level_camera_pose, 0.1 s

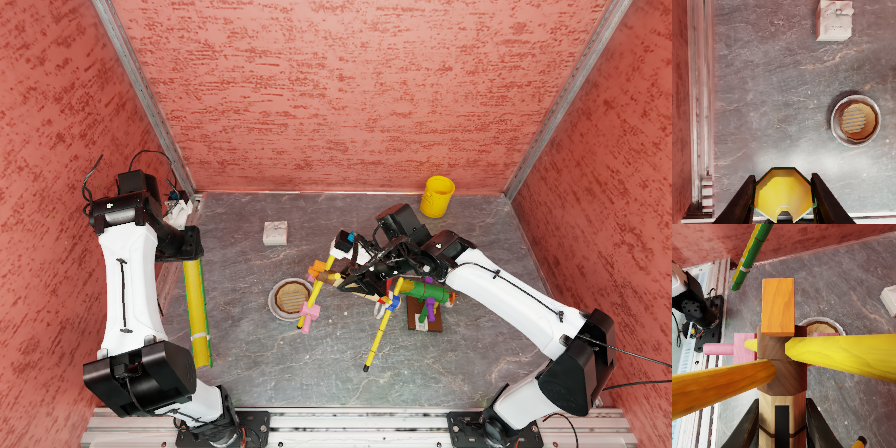R 23 637 360, -78 63 0, 12 14 98, 28. L -317 615 417, 6 94 35, 100 -7 4, 40. Camera 883, 1 77 63, 100 -1 0
R506659340422563500512514598028 L421654354506594535600493504040

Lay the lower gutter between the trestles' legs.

R507671340435576498514514598000 L420659357512594531596481521000
